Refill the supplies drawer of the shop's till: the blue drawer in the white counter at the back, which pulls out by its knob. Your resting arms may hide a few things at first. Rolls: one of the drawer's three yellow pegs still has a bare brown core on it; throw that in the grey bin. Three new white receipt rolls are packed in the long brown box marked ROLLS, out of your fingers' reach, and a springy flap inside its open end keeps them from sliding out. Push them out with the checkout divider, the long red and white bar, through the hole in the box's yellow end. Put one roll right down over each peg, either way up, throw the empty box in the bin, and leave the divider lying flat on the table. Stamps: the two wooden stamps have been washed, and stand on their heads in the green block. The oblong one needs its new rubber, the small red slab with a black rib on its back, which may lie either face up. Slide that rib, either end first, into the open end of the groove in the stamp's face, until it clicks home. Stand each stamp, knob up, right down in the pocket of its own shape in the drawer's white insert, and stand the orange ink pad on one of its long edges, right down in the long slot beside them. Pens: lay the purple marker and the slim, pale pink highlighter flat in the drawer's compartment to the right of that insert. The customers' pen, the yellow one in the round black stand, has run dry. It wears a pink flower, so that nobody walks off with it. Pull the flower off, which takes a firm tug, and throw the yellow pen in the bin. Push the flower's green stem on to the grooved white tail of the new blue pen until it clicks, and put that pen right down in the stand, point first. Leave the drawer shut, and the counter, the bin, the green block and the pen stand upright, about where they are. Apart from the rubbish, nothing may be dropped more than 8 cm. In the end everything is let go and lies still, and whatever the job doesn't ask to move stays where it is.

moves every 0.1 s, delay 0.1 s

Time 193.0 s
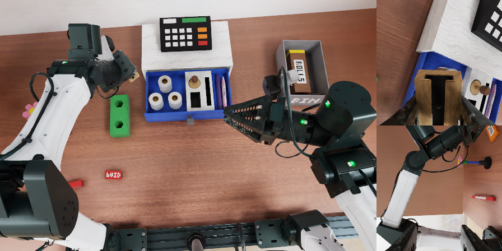C571 R517611296404513524513599500037 L462653347532576556583449522030

R497507490498496501500 L538466479531538505490
R497507490498496501500 L538465475532537507490
R497507489498496501500 L537465472533536508490
R498504490498497501500 L537465471535535509490
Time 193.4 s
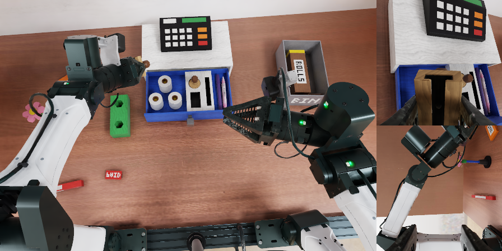C571 R516613295403513523513599499037 L470645343546559566587457478030

R499500492 L536467471535534510490
R499498495 L536469469535533511490
R500499498 L536470469536532512490
L535471466537531513490
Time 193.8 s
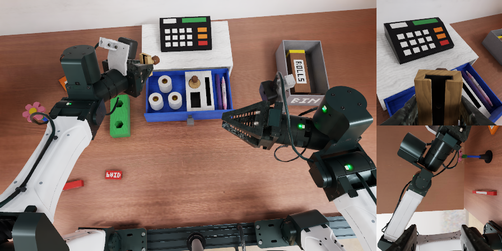C571 R516612293403512521512599499037 L477636339559540570580482443030

L533472463538530513490
L531475457539529514490
L529477454539528514490
L527481448540526514490
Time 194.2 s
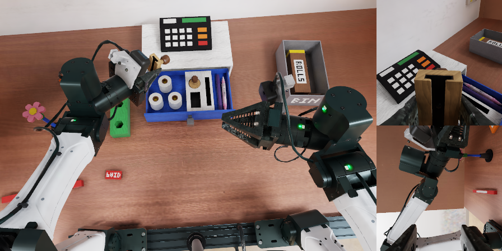C571 R516612293403512520512599499037 L483629332571521567564519426030

L525483445540525514490
L524487442540524514490
L522487442540523514490
L521489441541521514490
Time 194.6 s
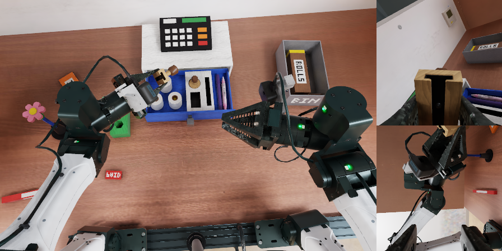C571 R516612293403512520512599499037 L488624319581504558545559433030

L520490441541520514490
L520492442542518514490
L519493443542517514490
L518493445542515513490
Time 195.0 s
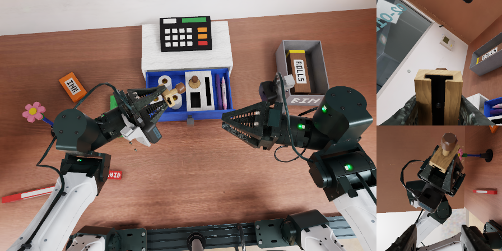C571 R516612293403512520512599499037 L492620306589492546528588461030

L516492448542513512490
L520493459533510509490
L525495470524507507490
L526498479513507504490
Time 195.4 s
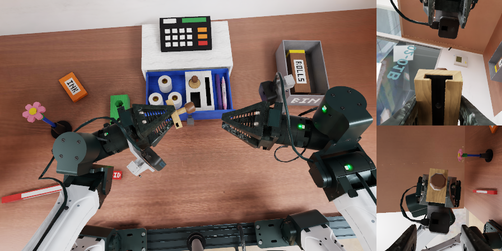C571 R516612293403512520512599499037 L496617296593487533517598491030

L523499487506505501490
L515498493502503500490
L508498497
L503496497
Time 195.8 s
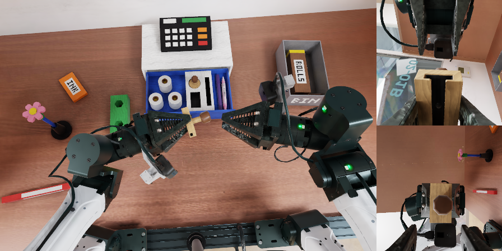C571 R516612293403512520512599499037 L502617293595487528515599497030

L503496497
L503496496
L503496496
L502496497
